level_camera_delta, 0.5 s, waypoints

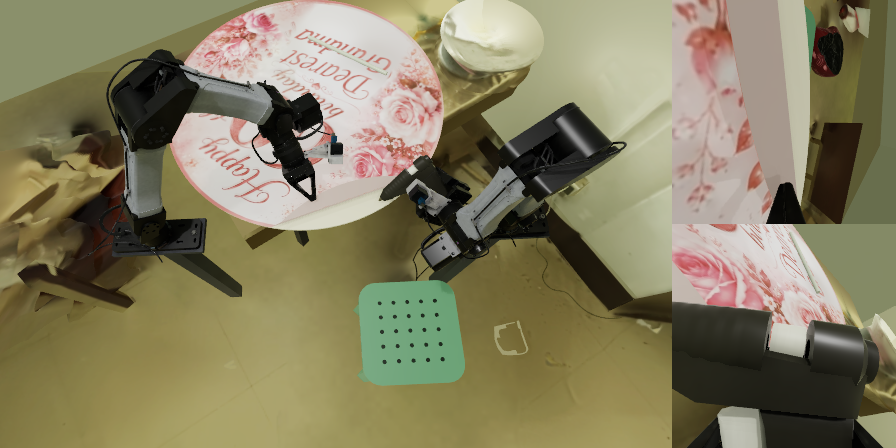R 206 815 408, -33 31 89, 58 -67 46, 69. L -72 822 378, 39 68 -63, 16 -72 -68, 0. Camera 863, -2 94 35, 100 2 0

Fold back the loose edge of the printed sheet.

R497493501494500496483 L500500500500500500500
